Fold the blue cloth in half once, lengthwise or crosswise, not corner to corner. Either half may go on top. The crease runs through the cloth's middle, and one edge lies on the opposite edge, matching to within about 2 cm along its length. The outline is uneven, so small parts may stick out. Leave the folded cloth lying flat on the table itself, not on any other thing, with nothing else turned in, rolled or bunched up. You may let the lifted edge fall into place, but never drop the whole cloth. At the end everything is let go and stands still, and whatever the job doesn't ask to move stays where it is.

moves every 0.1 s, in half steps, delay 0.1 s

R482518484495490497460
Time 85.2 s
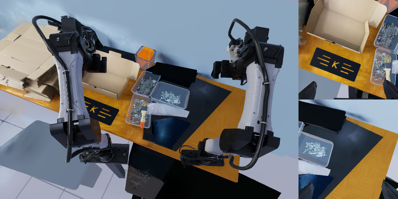C558 R584632368501588547600501495092 L448633375503589546600498498092

R466538467493478495460
R453544457492472492465
R451538456496468491483
R451538456495466489492
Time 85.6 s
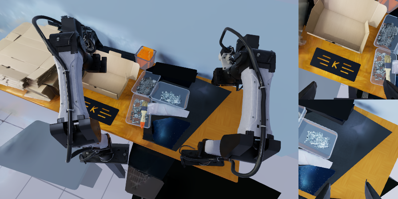C558 R579639362497591540600500506041 L448633375503589546600498498092

R456540459493468489500
R456544459493468489500
R456544459493468489500
R458542458496470491500
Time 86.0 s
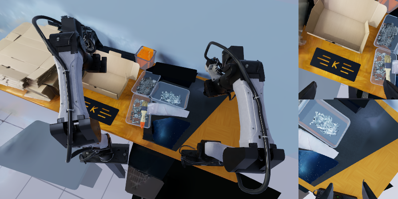C558 R570648354494594533597498525037 L448633375503589546600498498092

R458542460496470491500
R458546458493470489500
R458544460494472491500
R458546460494472491500
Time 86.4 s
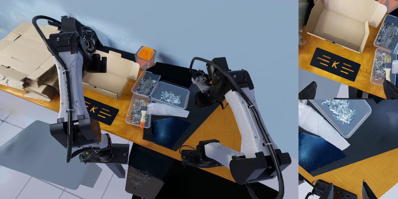C558 R562656346492596526590495544037 L448633375503589546600498498092

R458546460494474491500
R461544462494478493500
R461546462494478493500
R456546461494478493500
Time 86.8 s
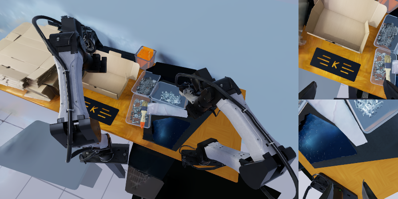C558 R554665339493598518579495561037 L448633375503589546600498498092

R458546460494480493500
R459546462494480493500
R456548461492480494500
R457548463492480494500
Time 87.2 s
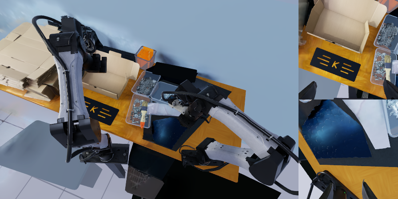C558 R546673331494599512566495575037 L448633375503589546600498498092

R456550461490480492500
R458552458490480492500
R460548460490482494500
R473534471493490495500
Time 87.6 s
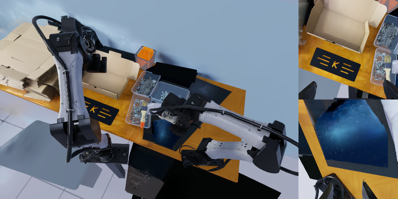C558 R539681324497600506552496585037 L448633375503589546600498498092

R476526477495492497500
R475524479496492499500
R476524477493492497500
R481522480493494497500
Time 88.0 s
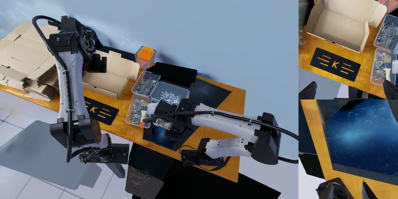C558 R535686321500600503545497589037 L448633375503589546600498498092

R481518482494494499500
R484516483494496501500
R486514483494496501500
R486514485496496499500
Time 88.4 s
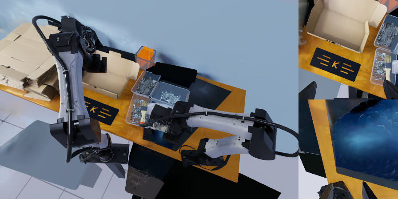C558 R532689319501600501541498591037 L448633375503589546600498498092

R486514485496496499500
R489512486
R491508490
R494504491
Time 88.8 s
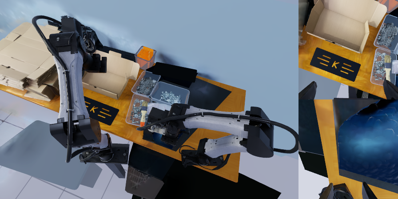C558 R531691317503600500537499593037 L448633375503589546600498498092

R494504493
R495504495
R497504495
R497504495
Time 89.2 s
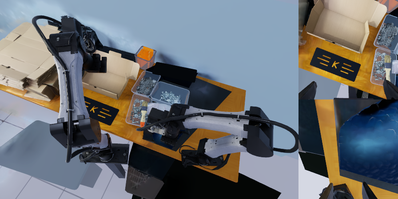C558 R531691317502600500537499593037 L448633375503589546600498498092

R497502495
R497502497
hold
hold
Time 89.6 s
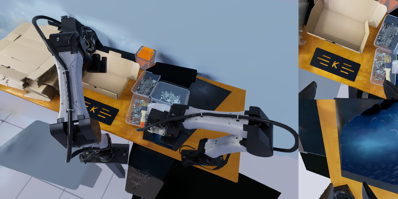C558 R530691316502600499538500592037 L448633375503589546600498498092

hold
R502520500
R502538498
R507544494
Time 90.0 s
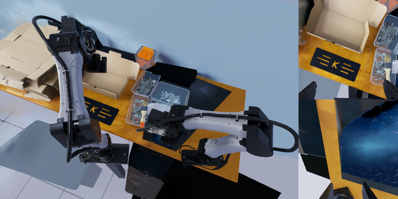C558 R530693316501600500539500592037 L448633375503589546600498498092

R507532494
R505524497
R502522500
R502520500
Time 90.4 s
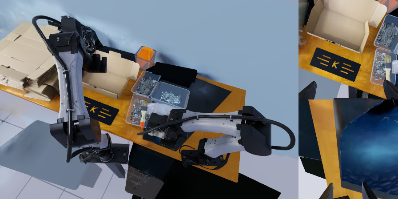C558 R531699316501600499539500592037 L448633375503589546600498498092

R502518500
R502516500
R502516500
R502516500
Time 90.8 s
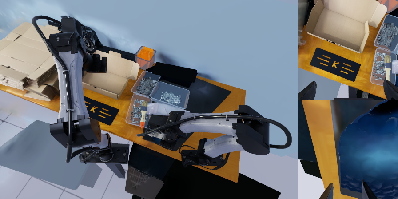C558 R531702316502600499539500592037 L448633375503589546600498498092

R502512500
R502506500
hold
hold
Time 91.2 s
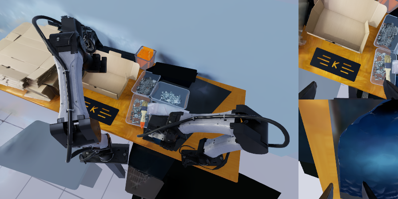C558 R531704316502600499539500592037 L448633375503589546600498498092

hold
R502502500500500500464
R502502502500500500464
R502500502500500500487
R500500502500500500492
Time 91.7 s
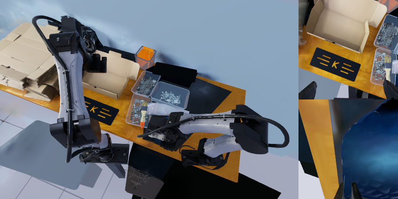C558 R531704315502600499539500592009 L448633375503589546600498498092

R500500502500500500492
R500500502500500500492
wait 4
R501466496494498501492
R504432491489498505492
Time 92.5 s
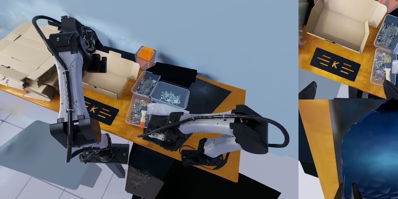C558 R531704315503600498539500592009 L448633375503589546600498498092

R493398489486500511492
R474376494489500523492
R475380506487500523492
R482388520486498522492
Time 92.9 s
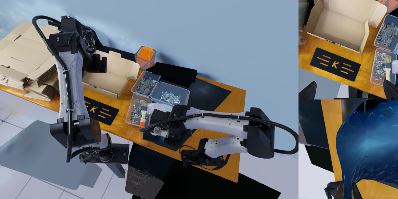C558 R534690313504599490540508591009 L448633375503589546600498498092

R493422541486496520492
R500452553486494520492
R510482561486490518492
R513494565486488518492
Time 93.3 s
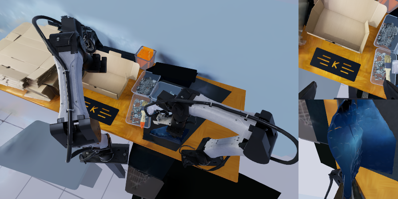C558 R536680320497598481544518588009 L448633375503589546600498498092

R514502569486486518492
R514508571486486518492
R514514571487486517492
R511514567490486519492
